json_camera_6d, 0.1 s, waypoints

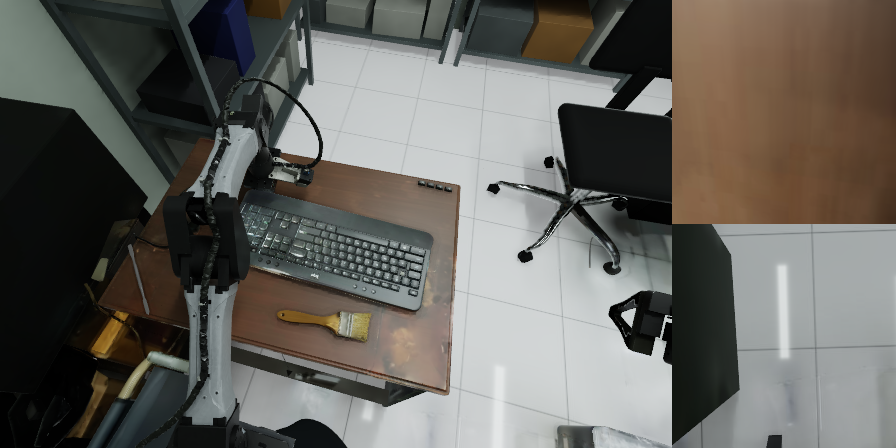R 378 116 398, 13 5 99, 96 23 -14, 93. L -160 -101 848, 4 30 95, -18 94 -28, 0. Camera 705, 0 -50 -87
{"right": {"position": [0.378, 0.116, 0.398], "rotation": [0.238, -0.971, 0.014, 0.963, 0.234, -0.136], "gripper": 0.093}, "left": {"position": [-0.160, -0.101, 0.848], "rotation": [0.982, 0.162, -0.095, -0.183, 0.941, -0.284], "gripper": 0.000}}

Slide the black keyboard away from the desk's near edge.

{"right": {"position": [0.378, 0.116, 0.398], "rotation": [0.238, -0.971, 0.014, 0.963, 0.234, -0.136], "gripper": 0.093}, "left": {"position": [-0.158, -0.088, 0.854], "rotation": [0.981, 0.163, -0.109, -0.190, 0.929, -0.318], "gripper": 0.000}}
